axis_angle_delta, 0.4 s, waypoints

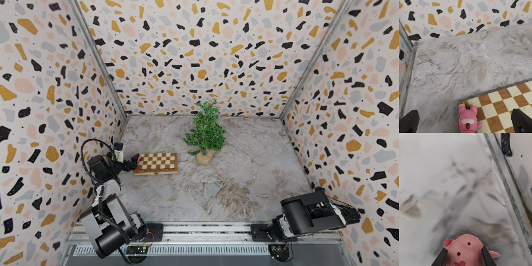R 108 -503 21, 51 -20 -83, -33 -94 2, 34. L 327 402 145, 92 -18 -34, -21 -98 -4, 91. Camera -130 67 873, 64 -3 -77, 0 -100 4

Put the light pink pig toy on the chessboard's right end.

right position: 3.1 3.6 4.2; rotation: 0.61 -0.38 0.69 1.7; gripper: 0.0
left position: 1.6 -3.8 9.5; rotation: -0.21 0.20 -0.96 10.4; gripper: 9.2
